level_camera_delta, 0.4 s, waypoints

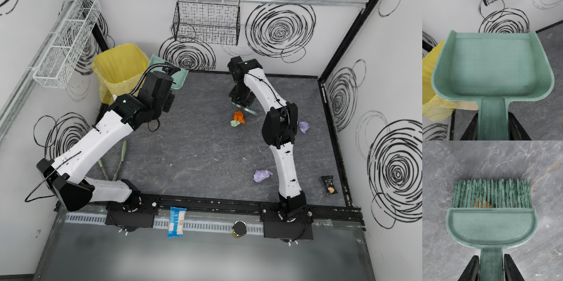R 143 826 633, 7 99 11, 83 0 -55, 23. L -174 611 534, -6 53 85, 90 40 -18, 26. Camera 945, 1 88 48, 100 -1 0

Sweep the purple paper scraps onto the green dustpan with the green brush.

R500499500500500500477 L581595426499518464474
